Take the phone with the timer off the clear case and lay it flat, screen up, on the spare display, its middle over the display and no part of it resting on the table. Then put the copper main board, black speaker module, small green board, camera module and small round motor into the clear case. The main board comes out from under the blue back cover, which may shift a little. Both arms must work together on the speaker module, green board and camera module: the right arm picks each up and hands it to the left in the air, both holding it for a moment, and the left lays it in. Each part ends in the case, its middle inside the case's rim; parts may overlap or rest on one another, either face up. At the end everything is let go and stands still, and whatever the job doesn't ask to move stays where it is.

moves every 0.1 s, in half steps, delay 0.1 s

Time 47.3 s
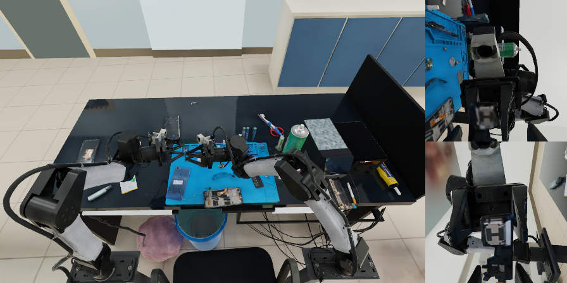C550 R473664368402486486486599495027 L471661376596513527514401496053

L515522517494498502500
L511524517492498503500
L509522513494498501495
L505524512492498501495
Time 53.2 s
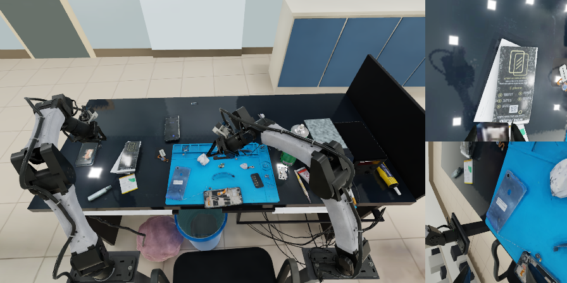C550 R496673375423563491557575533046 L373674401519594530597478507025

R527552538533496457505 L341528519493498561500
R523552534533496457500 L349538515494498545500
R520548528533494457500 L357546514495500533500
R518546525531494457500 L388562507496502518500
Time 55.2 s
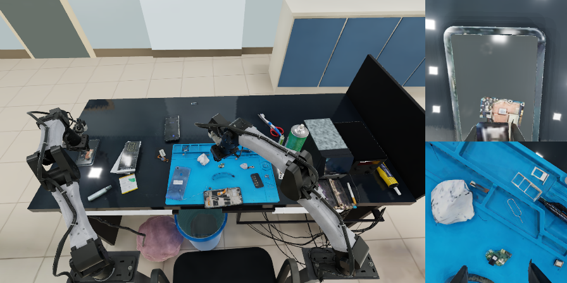C550 R505694388479595524584505554050 L343702407496598521600503508025

R506526496499498492500 L493514485
R506526496499498492500 L495514482494500499500
R508526495499498492500 L495514484
R506524496497498492500 L495512486
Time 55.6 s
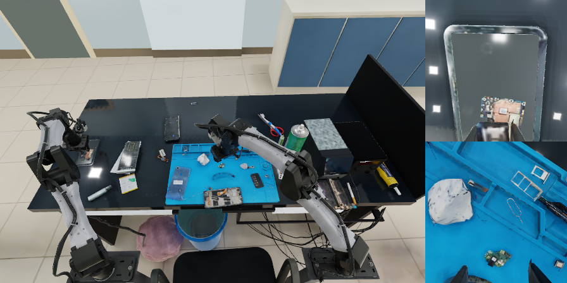C550 R505695388480595524584504554050 L343703406496598519600503508025

R504518496 L495504492
R502510500 L500504496
R498498502
R496490504
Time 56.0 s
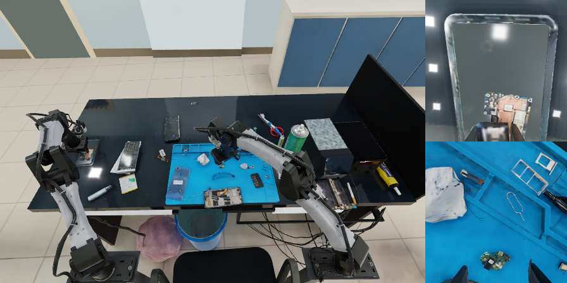C550 R506699387483596522583502555050 L342703405496598519600503508025

R496490502
R498494502
hold
hold
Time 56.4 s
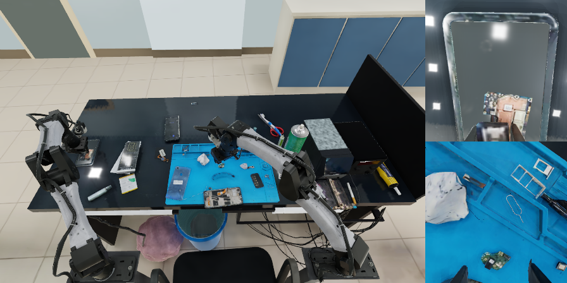C550 R506697388482596523583502555050 L342704405496598518600502508025

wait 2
R499516494 L500502500
R499530488498500498500 L502504500
R505538484494500495500 L500504502500500498514
R505526488496500494500 L498498504502500500512
R504520496 L497470510508500503506
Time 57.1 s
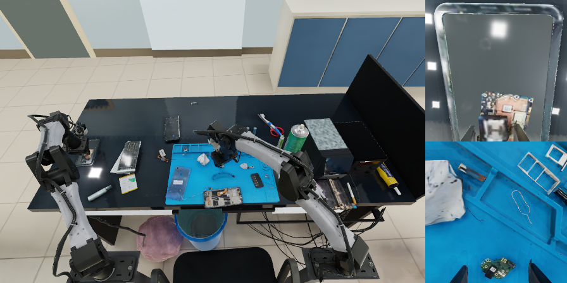C550 R506702386483596522583502556050 L342705404497599517600502508037

R506524496496502496500 L493446513512500505500
R508526495496502496500 L493420515517500509500
R506526496496502496500 L491398517521500510500
R506522496 L489384517523500512500
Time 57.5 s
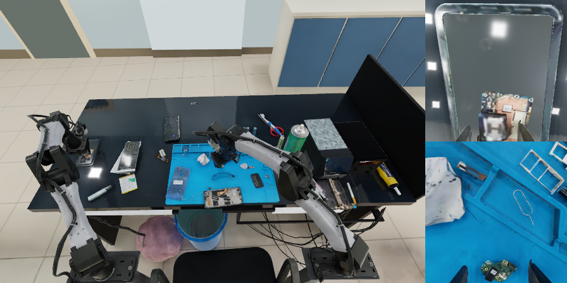C550 R506704386484596521583502556050 L342703405496598518600502508037

R506520496 L491392517521500512500
R506518496 L495404508517500509500
R506516496 L500414500513500507500
R506516496 L502414498513500507500
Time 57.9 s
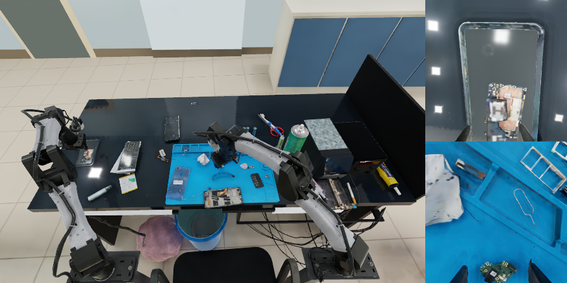C550 R506704386484597521583501556050 L342697405495598521600504508037

R504514496 L500410500515500507500
R504510498 L502416498513500507500
R502506498 L504426496510500505500
R502506500 L503434494510500503500
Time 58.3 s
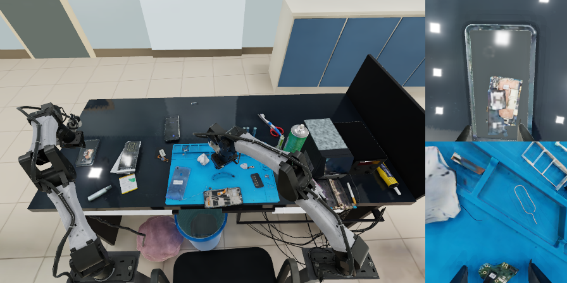C550 R506706386485597520583501556050 L342691405493597524600505508037

R502504498 L505434494510500503500
R502504498 L503434494510500505500
R502504498498500498495 L502436496510500505500
R502504498498500498495 L500442500510500505500
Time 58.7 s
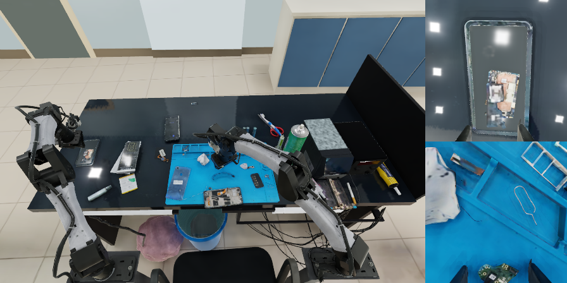C550 R506706386485597521583501555049 L343689403493597523600505508037

R502504498498500500495 L498446502510500505500
R500502498498500500495 L498448502508500505500
R502504498498500498495 L498448502508500505500
R502502498498500500495 L498452504508500505500
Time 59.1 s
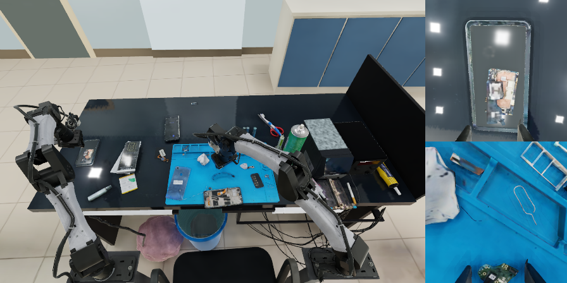C550 R506706386485597521583501555042 L343688403493597523600505508037

R498502502500500500495 L497460506510500503500
R500502500500500500495 L497474506506500503500
R500502500500500500495 L498488504
R500502500500500500495
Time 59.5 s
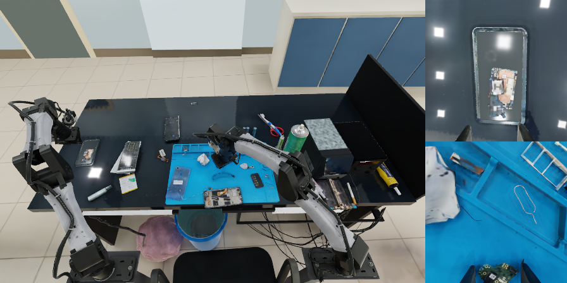C550 R506706386485597520583501555036 L343682403491596528599507508037

R502502500500500500495 L500504500
R502502500500500500495 L500506500
R502502500498500498495 L500504500
R502502500498500498508 L500506500
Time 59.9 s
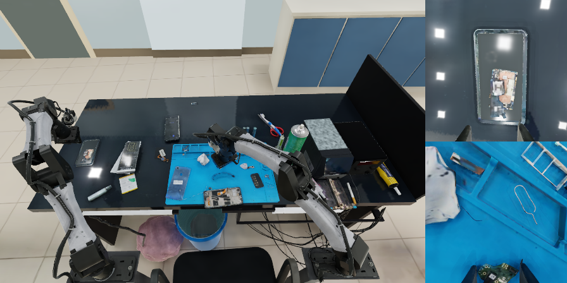C550 R506706386485597520583501555035 L343682403491596528599507508037

L500506500
L500506500
L500506500
L500506500
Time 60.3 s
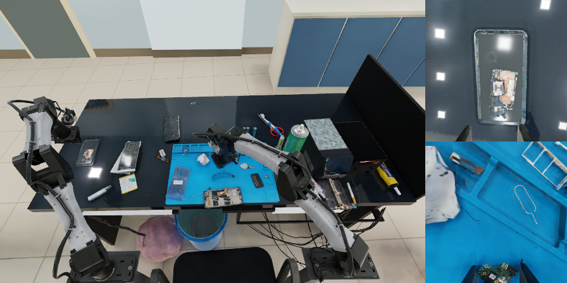C550 R506706386486597520583501555035 L343681403491596528599507508037

L500506500
L500508500
L500508500
L500510500
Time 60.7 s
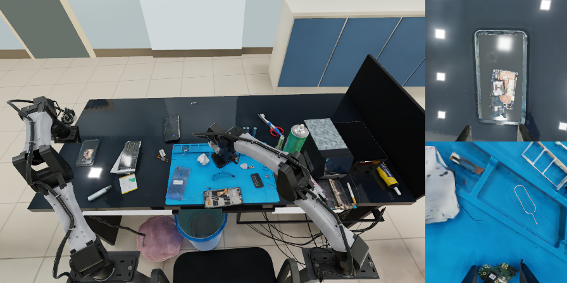C550 R506706386486597520583501555035 L343681403491596528599507508037

L500510500
L500508500
L500508500
L500508500
R498484502504500504500 L505498494
R496466504506500505500 L513488487
R494444504509500509500 L528472476500500496500
R493420507511500511500 L543454464499500494500
R493394509515500515500 L569428458503500488500
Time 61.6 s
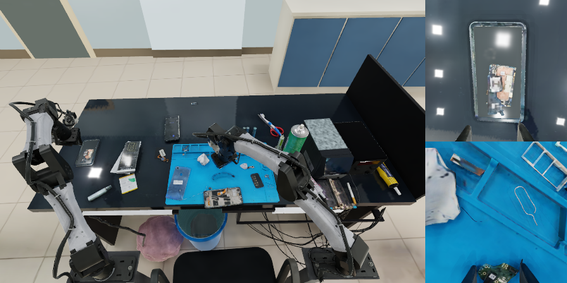C550 R506706386485597520583501555035 L345683400493597524600505508037

R489368511520500518500 L590414452506498481500
R489348507523496530500 L625426453507498463505
R490338503523492538500 L651444455506496447505
R485350493524486546500 L663462456503496436505
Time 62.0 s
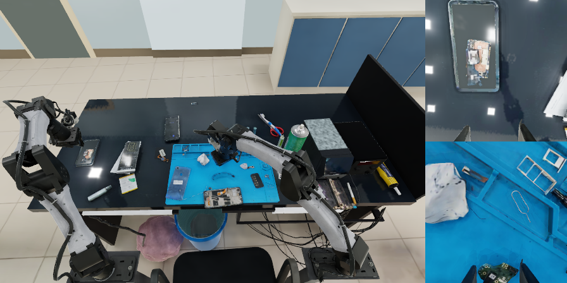C550 R505697386478594525583504556035 L358674391505597523599493508041

R481370486522480550500 L669468456502494430500
R482394479520476550500 L671466456502494426500
R482406473518476551500 L675460455502492426500
R475410470518474551500 L675456455502492424505
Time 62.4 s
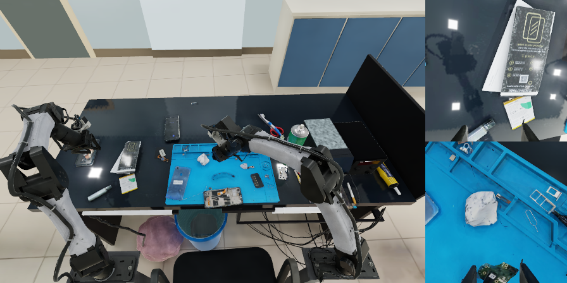C550 R501687385453582532575518564035 L381673383536591520591461512043

R471406466520474552500 L675454455502492424505
R469404466521474554500 L671454456504492423505
R471408466520474552500 L671452454501492422500
R473410466518474553500 L670450450499492420500
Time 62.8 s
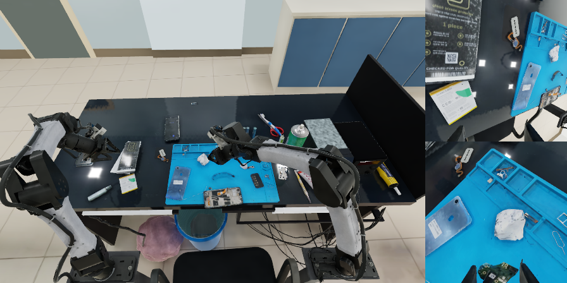C550 R494683382430564532561529574035 L405672376564574520573433515049

R473414464518474553500 L668448448497492418500
R473414462518474553500 L668448444493492418500
R473414462516474553500 L665446438487494417500
R473418462514476553500 L663448436479496415500
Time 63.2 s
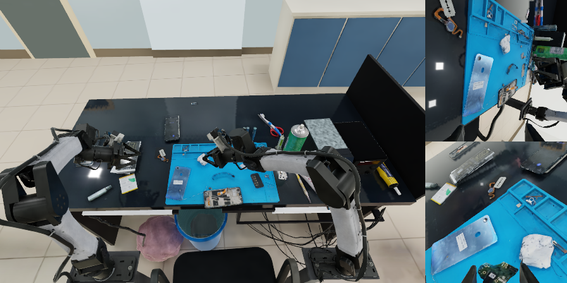C550 R488678379413539529543534584035 L430669372584547527547412507049

R473432462512476549500 L659454432465500415500
R475456460510474545500 L647470431446504426500
R472478458506474542500 L637488438437506439500
R472480458505474540500 L622502450436506455500
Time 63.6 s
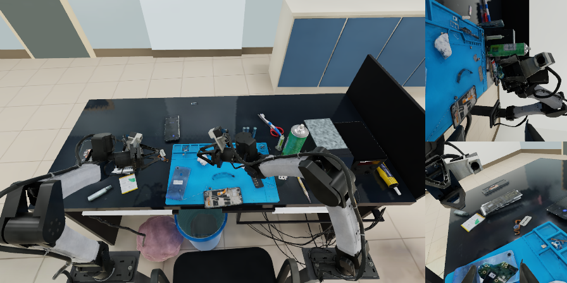C550 R483669377403508522523533592035 L452661370595514528516402493049

R470476458506474542500 L600524470433504471500
R466466455508472542500 L563536491441496487500
R458456455508472542500 L540524499463494495500
R456444460507476536500 L522510498480494498500
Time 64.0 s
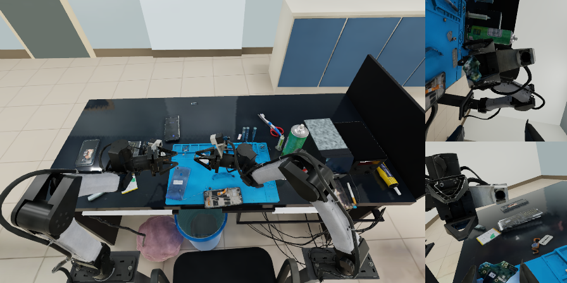C550 R479671373402485511506530595035 L466664366597509522505402518049

R461440463506482530500 L512504497490496497500
R469442468506488520500 L508500497494498499500
R476444474505492514500 L507502493
R484446481505496512500 L507502491
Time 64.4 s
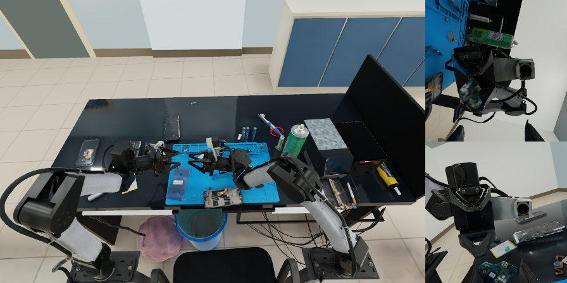C550 R474670369403477504497530595035 L466664367597509523504402520049

R491448485507496509500 L507502491
R493454489507498509500 L505502492
R495454488507498509500 L501502494
R495454488507498509500 L499502494
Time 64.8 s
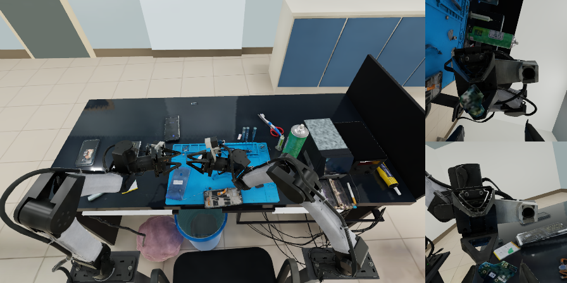C550 R473669369403476504496530595035 L467664367597509523504402522049

R495454488507498509500 L500502496
R495456490505498508500 L500502496
R498462494505498508500 L500502496
R502466498504500506500 L500500496
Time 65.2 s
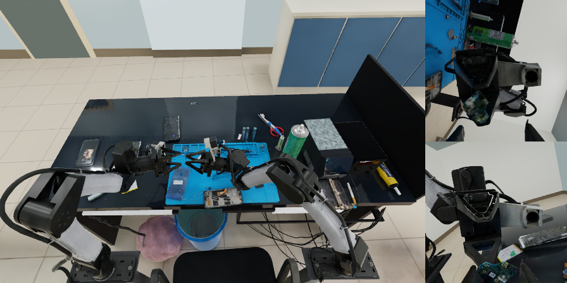C550 R472667368403475502495529595035 L467665366597509523504403522049

R502470500504500506500
R502476498
R502476498
R502478500
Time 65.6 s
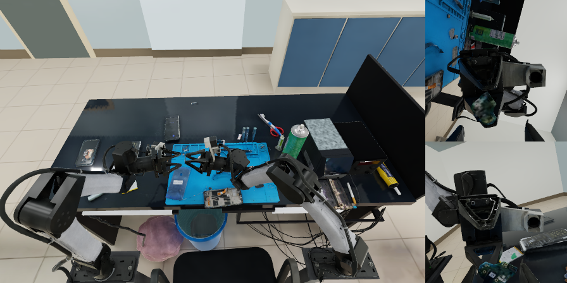C550 R472666367404473502494528596035 L467665366597510523504403523049

R502484500
R502494500
hold
hold
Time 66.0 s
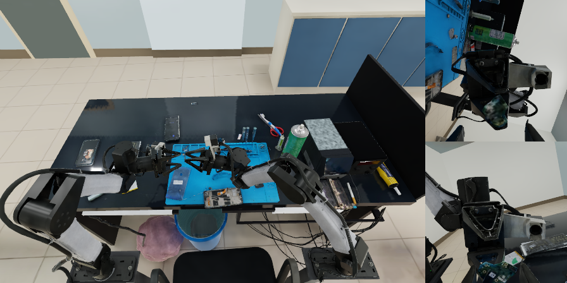C550 R472663367404472502494527596035 L467664366597510523504403522049

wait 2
L506502501
L514502503
L521502506
L523502510
L521502514
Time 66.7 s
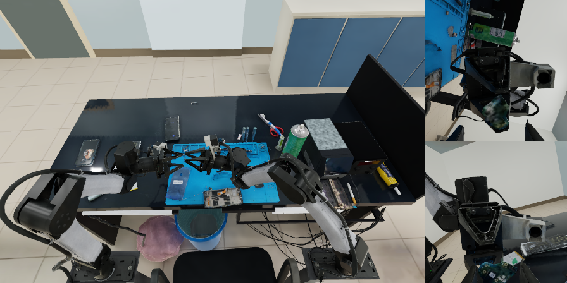C550 R472663367404472502494527596035 L470665365597510522505403522049

L520502518
L518504521
L516500523
L512498521
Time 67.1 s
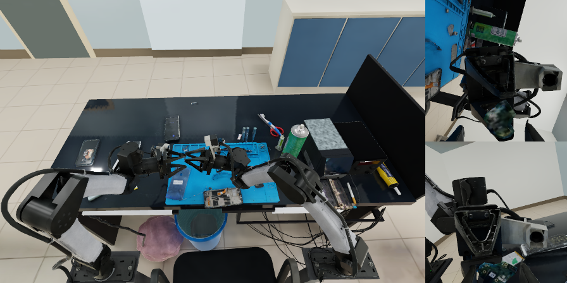C550 R472663367404472502494527596035 L473666365597510522505403523049

L508496521
L506496520504498500495
L505498518502498500495
L505498518502498498495
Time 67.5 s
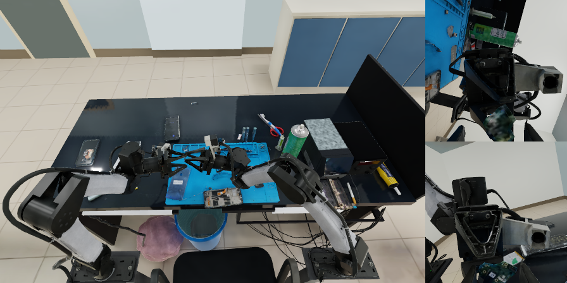C550 R472663367404472502494527596035 L473666365597511523505403523046

L505496518504500498495
L503498514
L503500508
hold
